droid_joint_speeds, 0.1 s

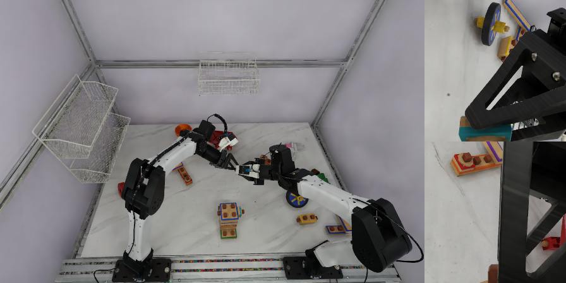R joints 23 81 47 -3 -31 -61, 323 -67 165, 41 75 -52, 84 -9 53, 30. L joints -28 116 97 -48 58 -1, 324 -38 184, -25 -83 -49, -54 -30 79, 56. Camera -127 62 878, 65 -1 -76, -2 -100 0

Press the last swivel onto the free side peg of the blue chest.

[0.00, 0.00, 0.00, 0.00, 0.00, 0.00, 1.00, -0.04, 0.01, -0.04, 0.11, -0.02, -0.07, 0.42]
